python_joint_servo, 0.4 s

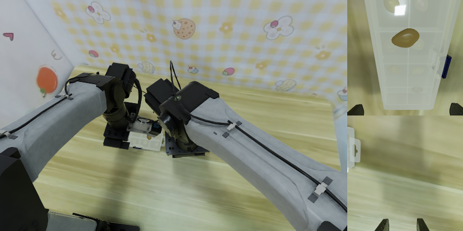R joints 47 107 87 -71 0 37, 238 18 101, -1 -1 -100, 17 -99 1, 30. L joints -6 97 64 -58 -4 86, 288 212 57, -1 8 -100, -100 4 1, 91. Camera 101 11 615, 41 10 -91, 11 -99 -6
right.servo_j([0.813, 1.869, 1.514, -1.234, 0.005, 0.640])
right.gripper.move(0.030)
left.servo_j([-0.104, 1.702, 1.125, -1.011, -0.071, 1.508])
left.gripper.move(0.091)

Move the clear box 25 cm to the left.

right.servo_j([0.813, 1.869, 1.514, -1.234, 0.005, 0.639])
left.servo_j([-0.122, 1.716, 1.117, -1.001, -0.088, 1.498])
left.gripper.move(0.092)
